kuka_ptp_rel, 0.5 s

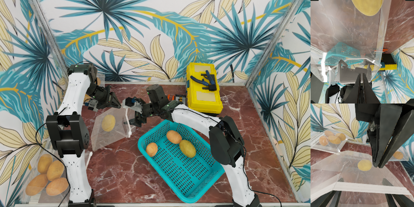R joints 40 128 105 -10 -38 -36, 383 175 174, 7 90 -43, 98 2 20, 81. L joints 3 120 121 -91 40 -87, 406 214 208, 2 -64 -77, 100 0 3, 4. Camera -118 68 875, 63 -3 -78, -1 -100 3

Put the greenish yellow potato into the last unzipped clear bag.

R: PTP_REL {A1 -0.78, A2 -19.63, A3 -19.51, A4 -6.48, A5 17.32, A6 7.81}
R: GRIP(93.0)
L: PTP_REL {A1 -0.07, A2 -0.32, A3 -0.47, A4 0.40, A5 0.00, A6 -0.05}
L: GRIP(0.0)
